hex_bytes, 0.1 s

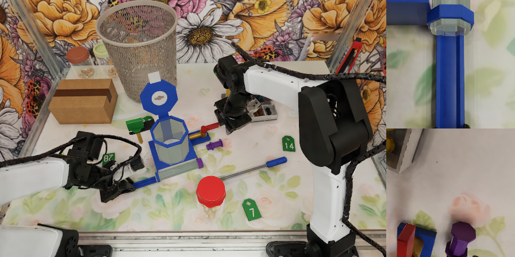R 83 643 487, -15 98 9, 53 16 -83, 36. L -209 706 322, 50 85 18, 33 0 -94, 20. Camera 721, -3 80 60, 100 3 0

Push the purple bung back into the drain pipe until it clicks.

7AB7D38057E87F782EA08800800800800800800D82
